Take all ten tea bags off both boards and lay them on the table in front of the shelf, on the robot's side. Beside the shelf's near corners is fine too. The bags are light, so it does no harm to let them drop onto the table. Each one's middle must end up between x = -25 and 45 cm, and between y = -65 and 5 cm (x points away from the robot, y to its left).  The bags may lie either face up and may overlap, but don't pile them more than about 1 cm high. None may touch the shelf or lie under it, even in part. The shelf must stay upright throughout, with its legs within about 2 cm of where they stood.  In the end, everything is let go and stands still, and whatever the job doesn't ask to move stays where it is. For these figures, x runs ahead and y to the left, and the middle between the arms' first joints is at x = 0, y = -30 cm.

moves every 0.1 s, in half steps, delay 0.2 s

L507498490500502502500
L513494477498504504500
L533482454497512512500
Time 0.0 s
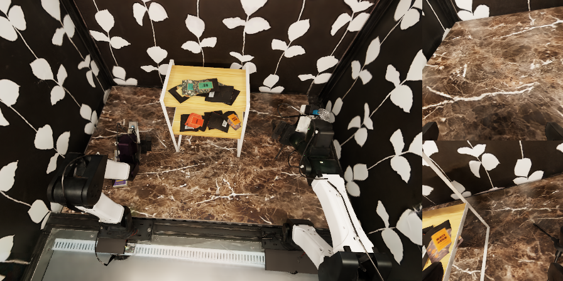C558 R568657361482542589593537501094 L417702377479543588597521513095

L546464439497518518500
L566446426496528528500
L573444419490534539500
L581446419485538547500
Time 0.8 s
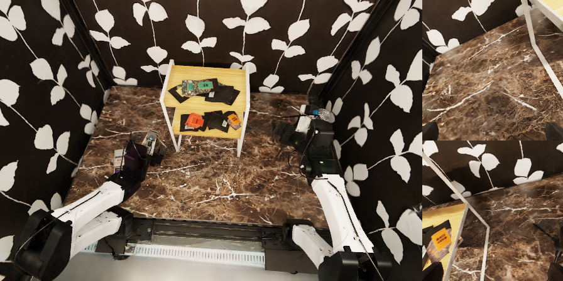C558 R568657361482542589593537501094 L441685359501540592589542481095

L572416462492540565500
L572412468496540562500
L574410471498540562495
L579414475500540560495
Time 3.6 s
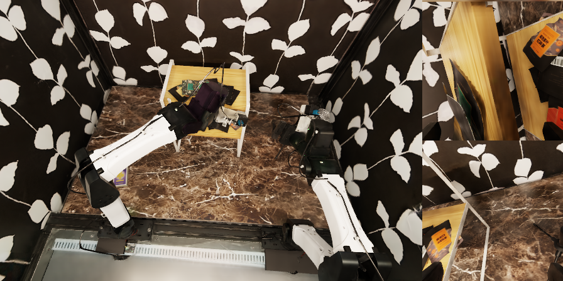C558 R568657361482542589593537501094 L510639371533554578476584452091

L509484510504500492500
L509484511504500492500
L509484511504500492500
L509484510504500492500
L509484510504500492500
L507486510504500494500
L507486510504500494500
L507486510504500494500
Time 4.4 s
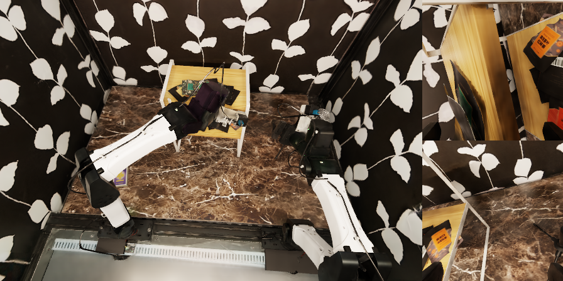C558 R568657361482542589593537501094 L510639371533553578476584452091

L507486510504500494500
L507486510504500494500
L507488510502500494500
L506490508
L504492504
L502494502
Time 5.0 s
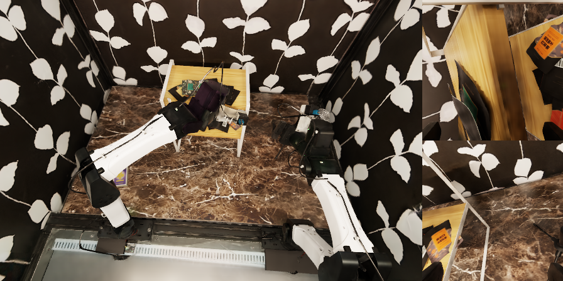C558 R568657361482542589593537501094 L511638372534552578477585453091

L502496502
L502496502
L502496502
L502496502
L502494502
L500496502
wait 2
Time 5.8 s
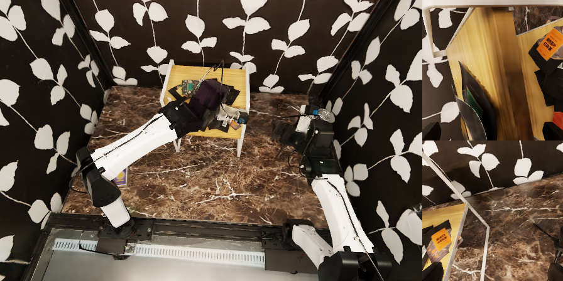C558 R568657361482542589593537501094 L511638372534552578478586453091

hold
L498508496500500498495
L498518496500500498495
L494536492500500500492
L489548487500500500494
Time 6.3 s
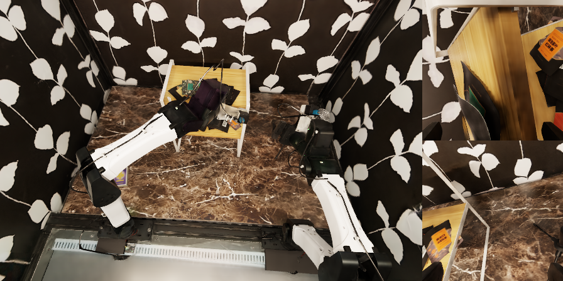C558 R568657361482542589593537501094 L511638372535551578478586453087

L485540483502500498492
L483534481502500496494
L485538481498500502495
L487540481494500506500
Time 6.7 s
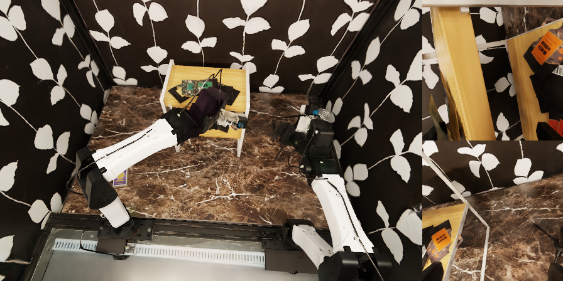C558 R568657361482542589593537501094 L511643372536549579480587455078

L488538471493500510491
L486536461491500511492
L483534451489498513487
L484536441487500515491
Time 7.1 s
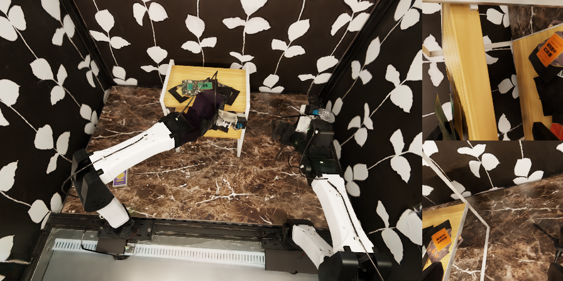C558 R568657361482542589593537501094 L511643372538545581484589458070

L484536437487500515488
L480534437487498515492
L478530441487498515490
L479526447489498515494
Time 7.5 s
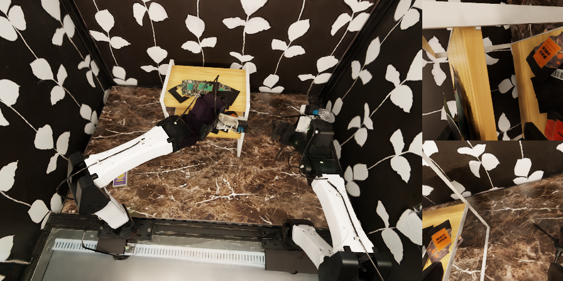C558 R568657361482542589593537501094 L511641367538545581484589458055

L477512455489498515494
L478500463491498513500
L480488471493496510487
L483480477496496508488
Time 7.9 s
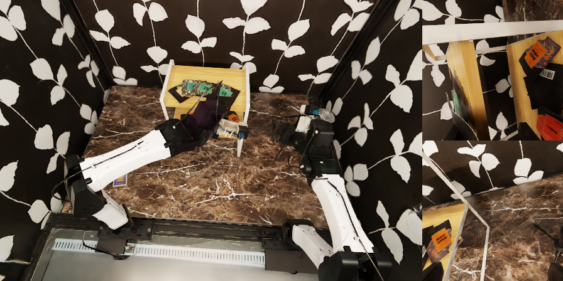C558 R568657361482542589593537501094 L511641362538547580482588456046

L487474485502496504478
L491478489504496502483
L492478492506496502480
L494470492510498499489
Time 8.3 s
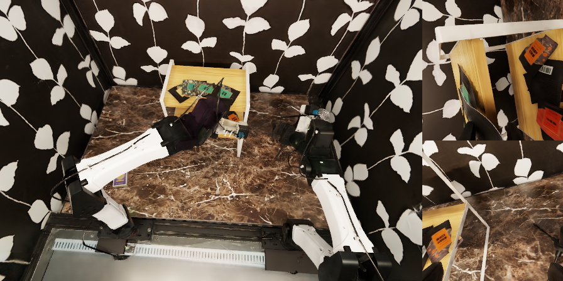C558 R568657361482542589593537501094 L511637360537548579481588456018

L493472486516498499488
L493490478518500503495
L489490451516500501500
L486488429514500501500
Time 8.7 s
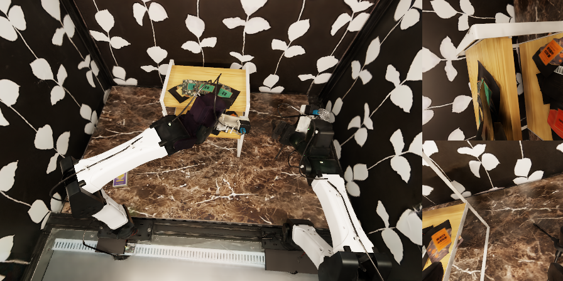C558 R568657361482542589593537501094 L511632361538541583485591461003

L483484409508500502500
L478480403506496500498
L468500408502492500498
L461528412498490504498
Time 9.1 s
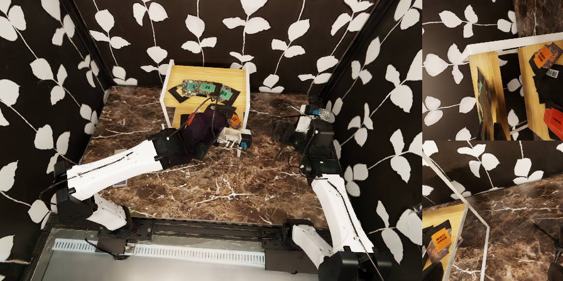C558 R568657361482542589593537501094 L513631350541537583483593467003

L455582425490488509498
L456616435487488511498
L456638441485488511498
L458640440483490509498
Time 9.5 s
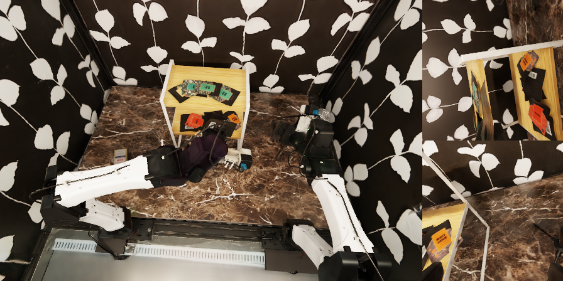C558 R568657361482542589593537501094 L511636335542539582483592466003

L460632440484490505498
L462626440484490503498
L462624442484490501498
L466624442484490501498
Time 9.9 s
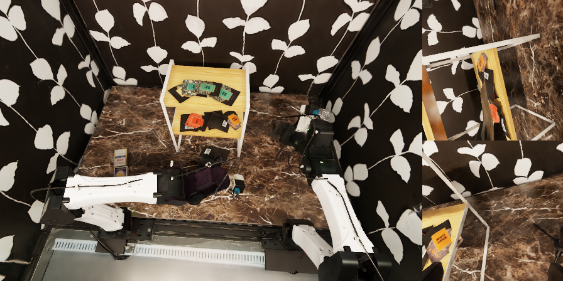C558 R568657361482542589593537501094 L508660325537550578475586456003

L468630442486490501498
L474638441484490503498
L475638445486492503498
L477634447486492501498
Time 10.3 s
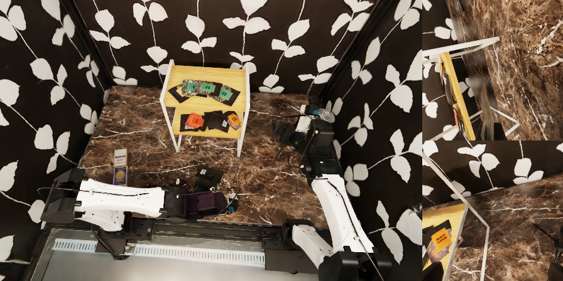C558 R568657361482542589593537501094 L504681316534559573472581448003

L482616461488494499498
L486602475492494496498
L491574489496494494498
L494556492500496494498
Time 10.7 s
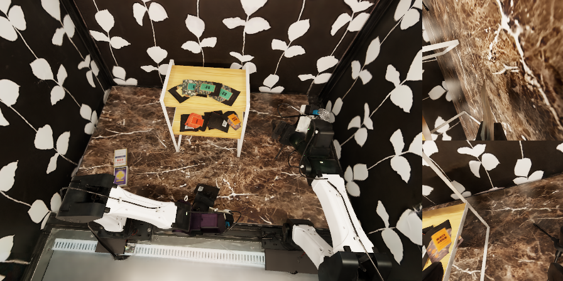C558 R568657361482542589593537501094 L501702308530565570470576442003

L494530492500498494533
L491516490502500496533
L488508493502500500522
L484508493
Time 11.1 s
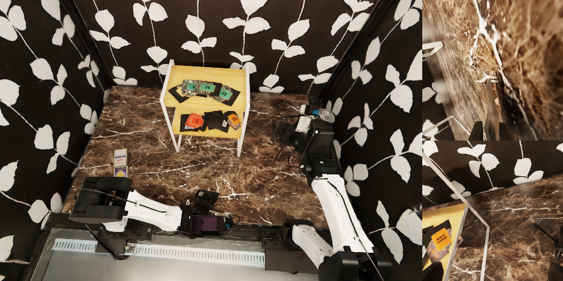C558 R568657361482542589593537501094 L502710308531565569473576440023

L480510495
L480510497502498506500
L480510497502500506500
L480510497502500506500
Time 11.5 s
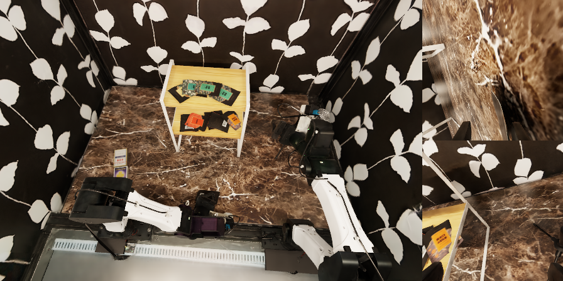C558 R568657361482542589593537501094 L503709307532565569475576440034

L478510497502500506500
L478510497502500508500
L476510497502500508500
L476510497502500508500
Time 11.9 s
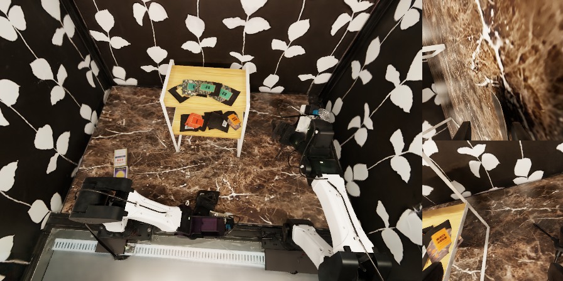C558 R568657361482542589593537501094 L503709307533565569476576440034

L478510497502500508500
L478510497502500508500
L478510497502500508500
L478510497502500508500
L478510497502500508500
L478510497502500508500
L482506499502500506500
L488502501
L492498502
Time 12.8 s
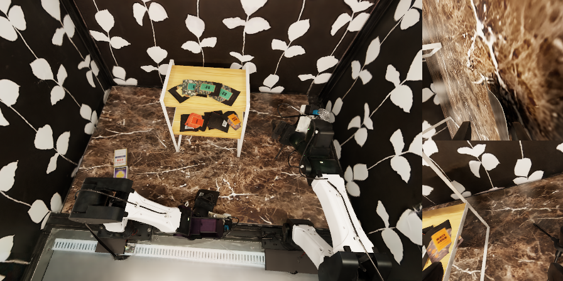C558 R568657361482542589593537501094 L501711307532565569474576440034

L494498502
L494498502
L494498502
L494498502
L494498502
L494498502
L496496502
L496496502
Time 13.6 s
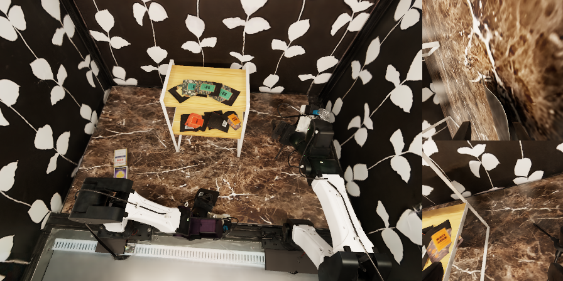C558 R568657361482542589593537501094 L500711307531566569473575440034

L498496502
L498494502
L500494502
L498488498
L496482494
L493466484502498500512
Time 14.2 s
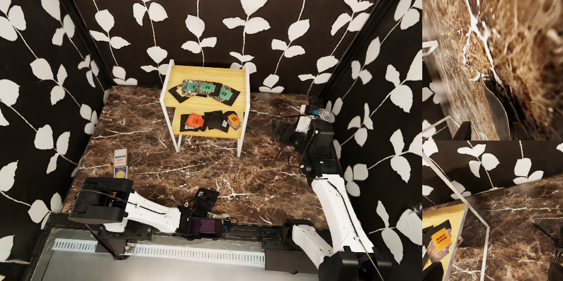C558 R568657361482542589593537501094 L500711307531566569472575440034

L491448481504498498512
L493420486504496496515
L492402496506494494509
L491384525508490494511
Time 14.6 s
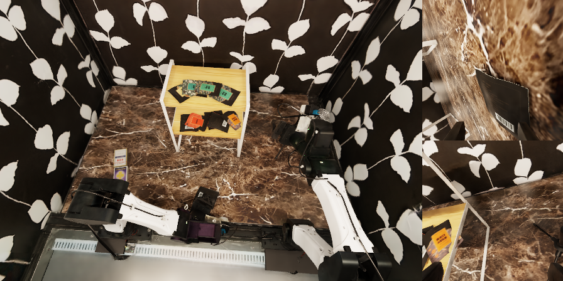C558 R568657361482542589593537501094 L498709303530567568470575440047

L489376545510490497507
L486368567512490499509
L487362583514490503506
L485360589514492505508
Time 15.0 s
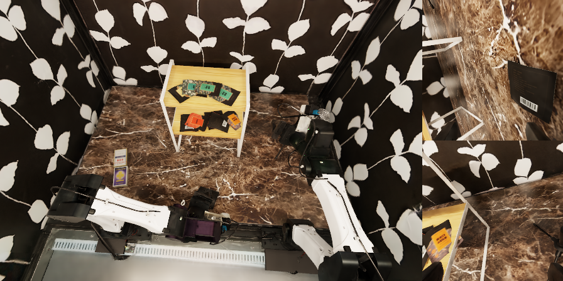C558 R568657361482542589593537501094 L499693305532564570476577440061

L489360587514494507505
L489360585514494507508
L489360583514496507505
L489362581512496505508
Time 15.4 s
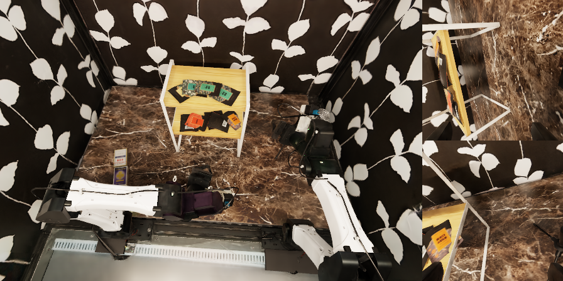C558 R568657361482542589593537501094 L498672319528560575483580442071

L487362581512496505506
L489368581510496505508
L495378578508498508505
L499404580507500510506
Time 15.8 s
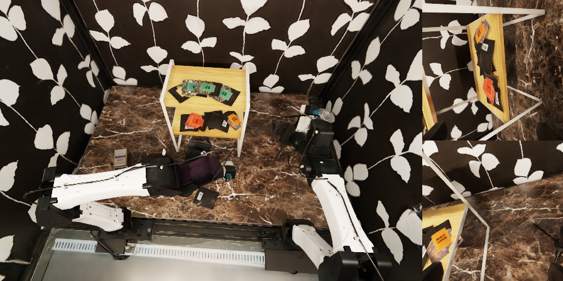C558 R568657361482542589593537501094 L496646334524553581489585448082

L503422582505502510500
L505456582502504508500
L509476582500506506500
L513498575500508504500
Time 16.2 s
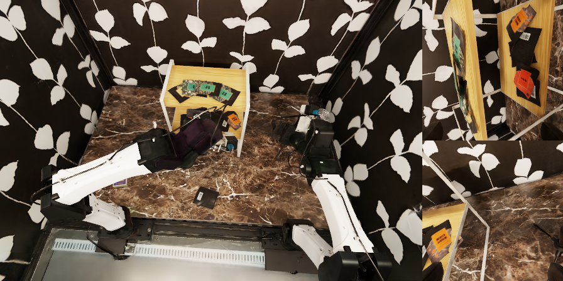C558 R568657361482542589593537501094 L496633346519551584490586450087

L522502573502510500500
L526502571504510496500
L526504569504510494500
L526508569504510492500
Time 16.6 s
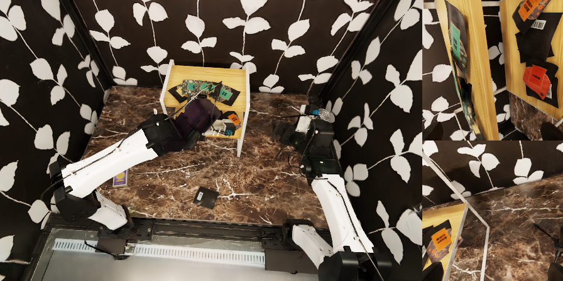C558 R568657361482542589593537501094 L494635357516553583486585449087

L526510569504510492500
L526512565504510494500
L524512561504508494500
L523506547506508494500
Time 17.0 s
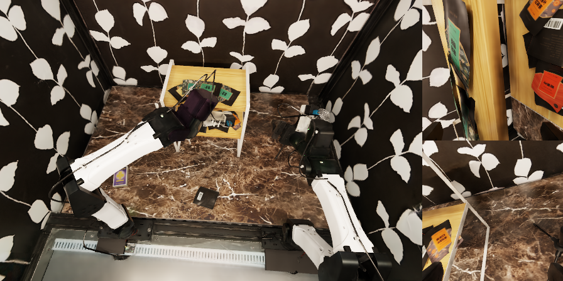C558 R568657361482542589593537501094 L495638367517553583486585448087

L520500537506508494500
L518494525506508494500
L515492519504506496500
L513494515504504496500
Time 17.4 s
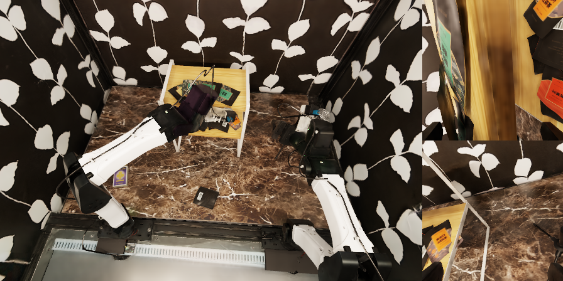C558 R568657361482542589593537501094 L497640372518553583486585449087

L511494515504504496500
L511492513504504496500
L511490513504504496500
L511492513504504496500
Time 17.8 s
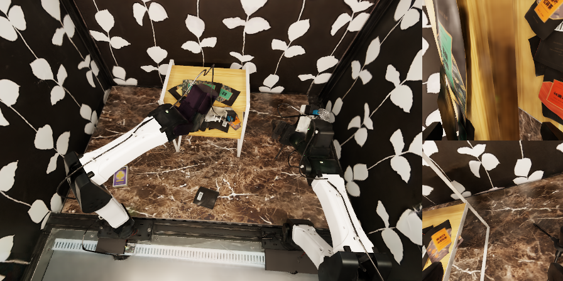C558 R568657361482542589593537501094 L497641373518553583486585449087

L511492513504504496500
L511492513504504496500
L511492513504504496500
L511492513504504496500
L509492511504504496500
L507492510
L504492506
L502496502
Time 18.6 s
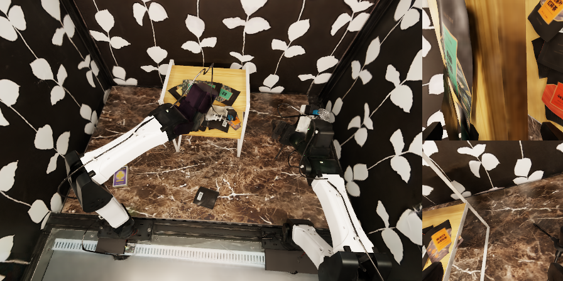C558 R568657361482542589593537501094 L498640374520552583486585450087

L500496502
hold
hold
L500506502
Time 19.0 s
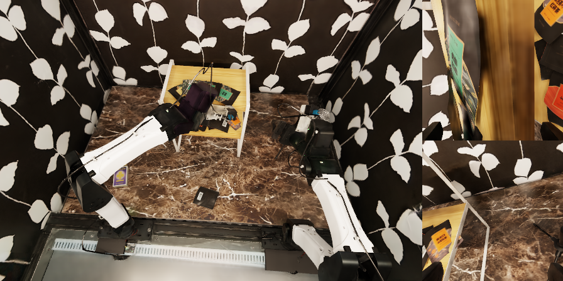C558 R568657361482542589593537501094 L498640374521551583486586450087

L500514502
L500530500
L500540500
L498538500
L496538496
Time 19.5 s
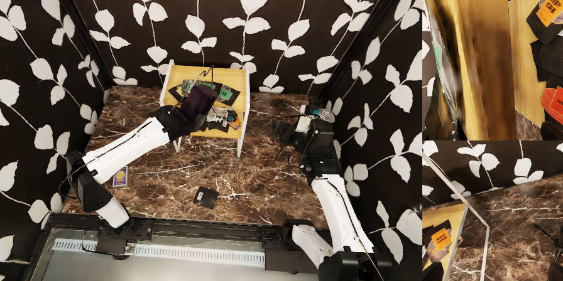C558 R568657361482542589593537501094 L499643375520552583486586450087

L492538492496500502495
L491540489492500506495
L489538477491500511490
L486536465489500513493
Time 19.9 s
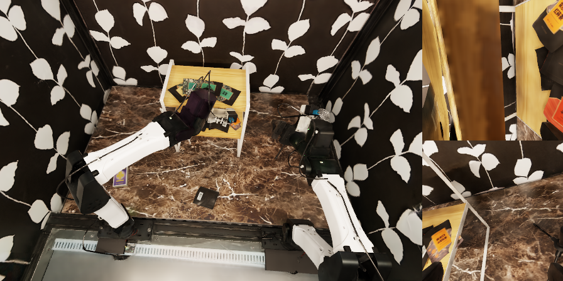C558 R568657361482542589593537501094 L500644376523546586491589455085

L485536451487500513488
L483536443485500515491
L484536437485500515487
L484536437485500515491
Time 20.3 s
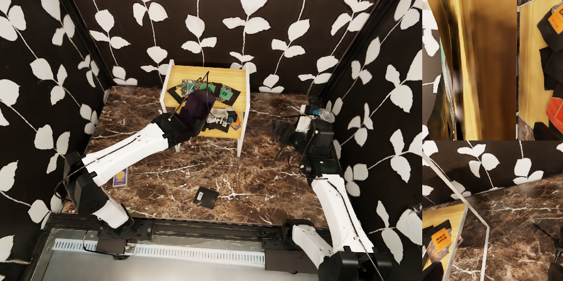C558 R568657361482542589593537501094 L499643375523544587493590457072

L482534439485500515488
L480534441485498515493
L480534441485498515489
L481532443485498515492
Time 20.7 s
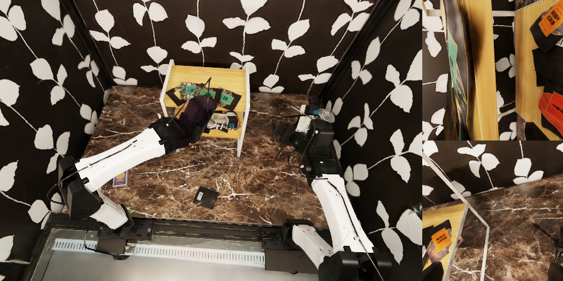C558 R568657361482542589593537501094 L500641368524544587492590457057

L479522449485498513493
L479510457487498513500
L480498465489500513492
L484486471491500511493
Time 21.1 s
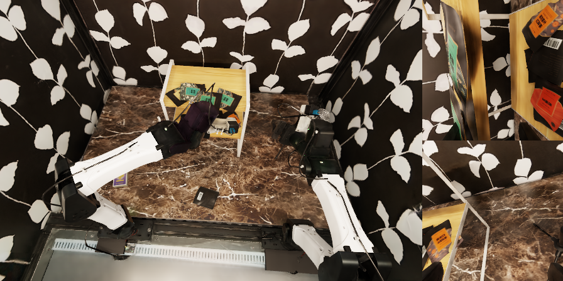C558 R568657361482542589593537501094 L499641363523546586491589455047

L487478479496498506480
L491472485500498504484
L495470490506498500477
L494468494508498500485
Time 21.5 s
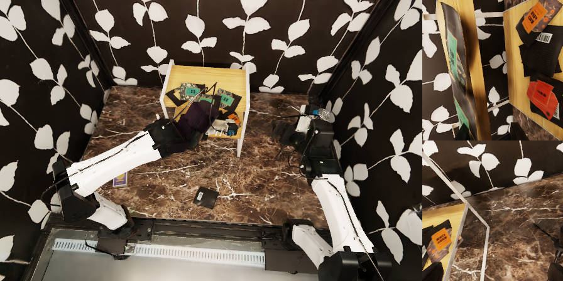C558 R568657361482542589593537501094 L498639360522549584488587453028

L496462494514498499483
L493466490516498499489
L492472470518500501494
L489496453512500505500
